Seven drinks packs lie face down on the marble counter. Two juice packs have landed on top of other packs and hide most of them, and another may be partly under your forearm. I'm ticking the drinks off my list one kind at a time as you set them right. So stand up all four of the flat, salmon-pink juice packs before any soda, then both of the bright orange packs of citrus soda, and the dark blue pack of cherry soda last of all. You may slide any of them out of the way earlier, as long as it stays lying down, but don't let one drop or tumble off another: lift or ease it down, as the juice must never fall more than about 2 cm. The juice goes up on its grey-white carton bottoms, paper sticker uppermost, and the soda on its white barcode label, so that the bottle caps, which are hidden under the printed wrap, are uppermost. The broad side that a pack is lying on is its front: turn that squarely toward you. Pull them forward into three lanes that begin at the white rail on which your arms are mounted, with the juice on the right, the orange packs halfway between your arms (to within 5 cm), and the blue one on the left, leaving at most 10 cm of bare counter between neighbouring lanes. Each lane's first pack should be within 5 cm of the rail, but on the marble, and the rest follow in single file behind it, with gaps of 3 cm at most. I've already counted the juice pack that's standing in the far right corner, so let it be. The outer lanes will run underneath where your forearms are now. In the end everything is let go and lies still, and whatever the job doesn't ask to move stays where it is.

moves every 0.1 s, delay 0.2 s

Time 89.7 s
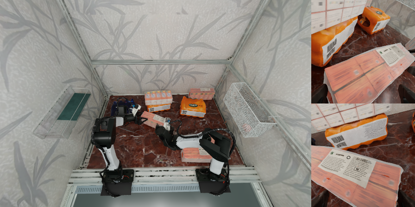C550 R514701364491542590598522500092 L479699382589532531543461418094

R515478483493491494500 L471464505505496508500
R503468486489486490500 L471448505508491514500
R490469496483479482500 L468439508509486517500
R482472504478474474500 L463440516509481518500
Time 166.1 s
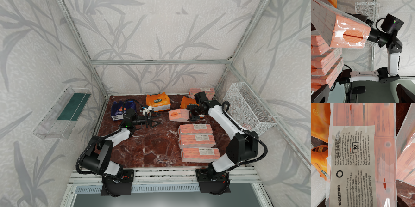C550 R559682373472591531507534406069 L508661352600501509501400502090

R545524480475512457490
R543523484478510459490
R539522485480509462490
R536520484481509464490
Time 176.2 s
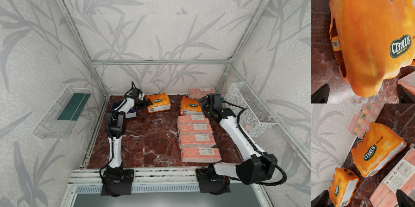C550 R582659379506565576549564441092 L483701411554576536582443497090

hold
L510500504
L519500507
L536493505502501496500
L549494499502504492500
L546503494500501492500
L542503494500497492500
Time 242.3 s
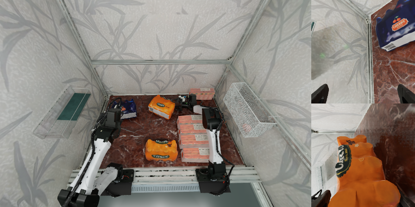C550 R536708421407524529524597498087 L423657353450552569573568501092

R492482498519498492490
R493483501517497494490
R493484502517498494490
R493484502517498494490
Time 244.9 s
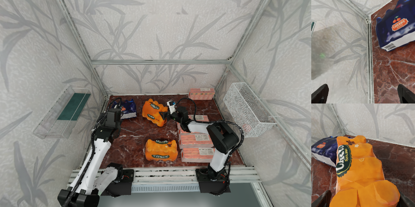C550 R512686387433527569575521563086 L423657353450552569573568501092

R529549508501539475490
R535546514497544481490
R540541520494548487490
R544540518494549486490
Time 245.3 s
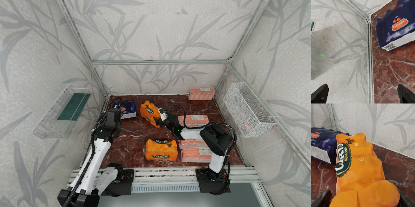C550 R503689380448525582584495554086 L423657353450552569573568501092

R547539514495550484490
R551539507495550483490
R554537501496550481490
R558536493497549478490
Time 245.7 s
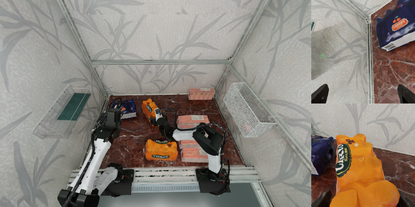C550 R499689382474524594596495528085 L423657353450552569573568501092

R560535486499548475490
R559535487498539475490
R557535491498531475490
R555535492497523475490
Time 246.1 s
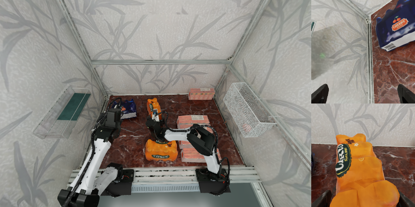C550 R500688380505524597600495496085 L423657353450552569573568501092

R552535494496519475490
R547537494495516476490
R543539495494514476490
R526519501497509488490
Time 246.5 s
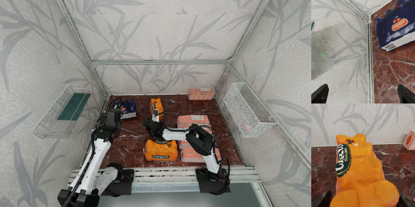C550 R503688379514524596599495486085 L423657353450552569573568501092

R509500507500504501490
R510500507500504500490
R511502507499504500490
R511503507499504499490
R511503507499504499490
R511502507499504499490
R511502507499504499490
R511503507499504499490
R511503506499504499490
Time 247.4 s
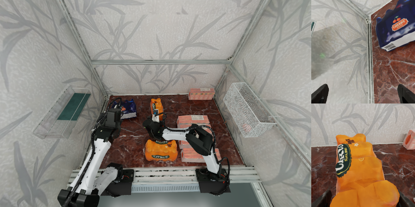C550 R503689379515524596599495486085 L423657353450552569573568501092

R509503504500504499490
R509502504500503499490
R508502504500503499490
R508502504500503499490
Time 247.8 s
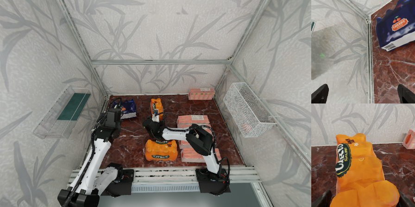C550 R503689379515525596599495486085 L423657353450552569573568501092

R504501502500501500490
R500500500500500500490
hold
hold
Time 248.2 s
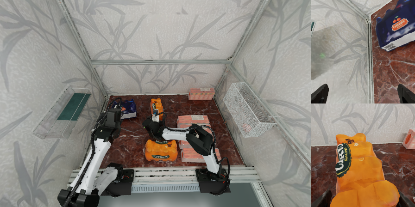C550 R503689379515525596599495486085 L423657353450552569573568501092

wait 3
R500500500500500500514
R501500500500500500507
R501500500500500500506
hold
hold
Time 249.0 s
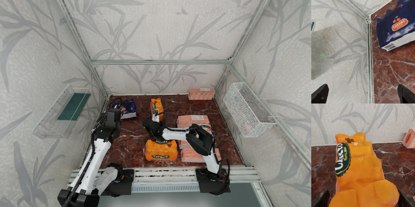C550 R503689379515526595599495485091 L423657353450552569573568501092

hold
R499493496
R498487492
R498475485 L501500500500501499500
R500463479 L502501501
R515449481497498502500 L523505510500503492500
R530436488496498507500 L543509519501505485500
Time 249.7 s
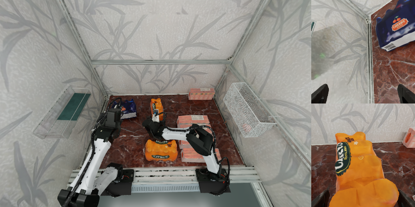C550 R503689378515527595599493486091 L423657353450552569573568501092

R548433501494499510500 L564512527501506478500
R562441509492501509500 L572514530502505474500
R568458512489502506500 L575515527503502473500
R565472508488500503500 L576512524505500472500
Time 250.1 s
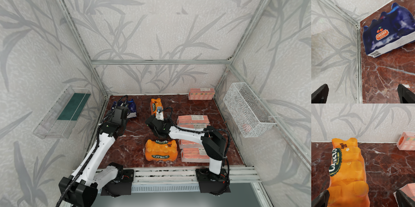C550 R513675374514535593599491489091 L436661360461558571580560495092

R562477503488499502500 L578510524506498471500
R562475500490499503500 L579509524507496470500
R563471498493500505500 L579509523509494469500
R564469496496501506500 L580509522509493469500
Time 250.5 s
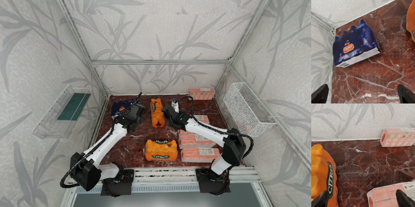C550 R538667378520548586598488484091 L461668367478565573591540492092

R561471494498501505500 L579511524510492471500
R557472495500502505500 L577512526510490474500
R545475496502501505500 L566515526510490480500
R534477497503500505500 L555517526509490486500
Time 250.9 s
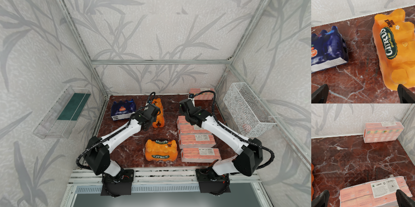C550 R562661377525556579597488478091 L486675374491565576599516497092

R515480500505497504500 L531507519508491491500
R502482502506496504500 L515497513507493494500
R495483504507496504500 L503489507506495496500
R494482505508497504500 L501488505505497497500
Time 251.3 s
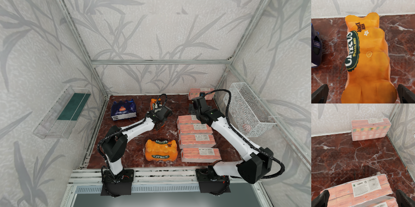C550 R575659375527559576596488475091 L502683380494563578600505504092

R495480505509498504500 L501490504504498499500
R495480506509498504500 L501491503503498499500
R496480506509499504500 L501492502
R496484506508500504500 L501495501
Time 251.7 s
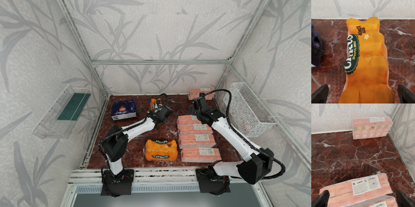C550 R575660374526560576596487477091 L502682381493561579600502507092

R497489506506500503500
R498493505504500502500
R499496503
R499498501
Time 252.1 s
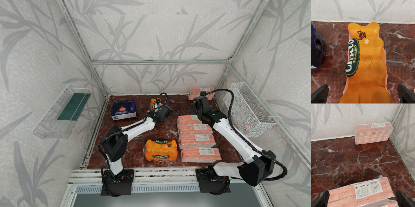C550 R574656376524556579597492477091 L503680381493559580600501508092

hold
hold
hold
L502501501
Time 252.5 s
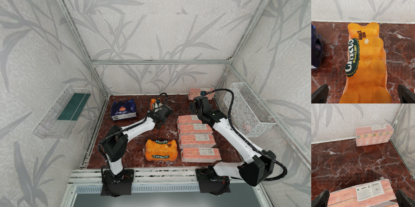C550 R574655376523555580597493477091 L503680381493559580600501508092

L505501503500498500500
L505502504
L502507503
L498515503498499503500
L496519506498499503500
L496522508498499503500
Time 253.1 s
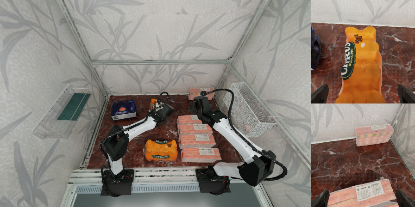C550 R574655376523555580597493477091 L505679383493558581600499509092

L496522509
L496521508
L494518507
L493518506
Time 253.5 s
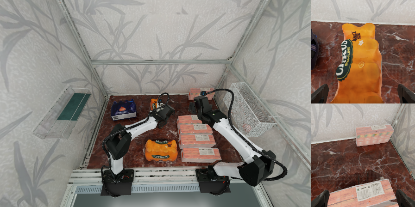C550 R574655376523555580597493477091 L506682384493558581600500509092

L492520506498500502500
L492523506497500503500
L492524505497501503500
L493523504497501503500
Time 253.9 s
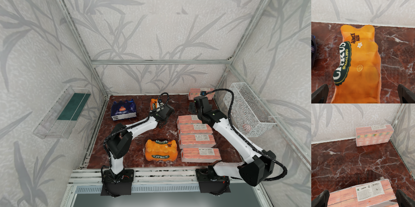C550 R574655376523555580597493477091 L506683386493557582600499510092

L494521502496501503500
L495521501496501503500
L495521500496501503500
L495521500496501503460
